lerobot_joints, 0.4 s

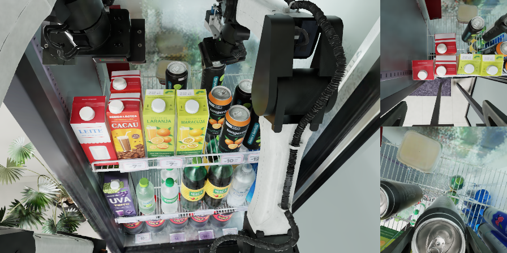R joints -1 118 102 -50 -6 -13, 493 -147 178, 40 11 -91, 24 -97 -1, 65. L joints -17 76 99 -83 -7 -14, 274 101 370, 50 -1 -87, -1 -100 1, 94. Camera -97 17 654, 61 -11 -79, -10 -99 6
{"right_j1.pos": -0.9, "right_j2.pos": 118.0, "right_j3.pos": 102.2, "right_j4.pos": -50.5, "right_j5.pos": -6.2, "right_j6.pos": -13.3, "right_grip.pos": 70, "left_j1.pos": -16.7, "left_j2.pos": 76.4, "left_j3.pos": 98.6, "left_j4.pos": -83.2, "left_j5.pos": -7.3, "left_j6.pos": -13.8, "left_grip.pos": 100}

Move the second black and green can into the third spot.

{"right_j1.pos": -3.9, "right_j2.pos": 122.2, "right_j3.pos": 114.2, "right_j4.pos": -54.2, "right_j5.pos": 8.8, "right_j6.pos": 20.0, "right_grip.pos": 49, "left_j1.pos": -16.7, "left_j2.pos": 76.4, "left_j3.pos": 98.6, "left_j4.pos": -83.2, "left_j5.pos": -7.3, "left_j6.pos": -13.8, "left_grip.pos": 100}
